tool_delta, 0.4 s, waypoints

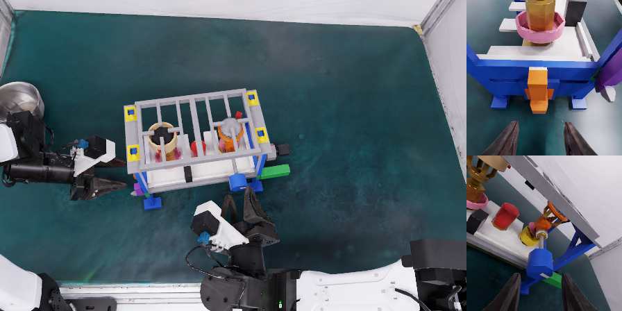R 40 592 208, -9 10 99, 76 -63 13, 45. L -205 673 283, 85 51 14, 17 -2 -98, 44. Camera 724, 4 90 44, 100 -5 0

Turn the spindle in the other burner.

R499498501499500500499 L499500500500500500501
